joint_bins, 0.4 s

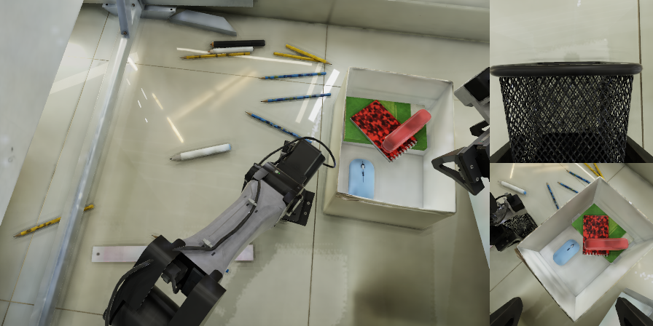R joints -16 101 117 -88 -28 -52, 369 -252 295, 38 38 -84, 65 -75 -5, 91. L joints -35 110 77 -43 -5 -22, 338 12 48, 23 -5 -97, -23 -97 0, 91. Camera 105 64 845, 37 2 -93, 6 -100 0

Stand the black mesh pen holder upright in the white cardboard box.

128 128 128 128 128 128 255 128 128 128 128 128 128 255
